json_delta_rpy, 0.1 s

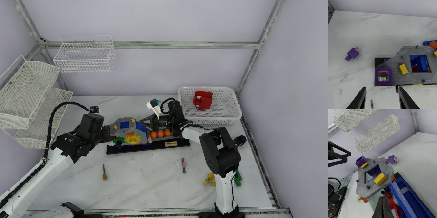R 403 50 177, 8 98 -17, 86 -16 -49, 0. L 324 217 225, 72 5 -69, 8 -100 2, 45. Camera -120 -41 891, 65 -2 -76, -2 -100 1

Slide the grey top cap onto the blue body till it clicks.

{}
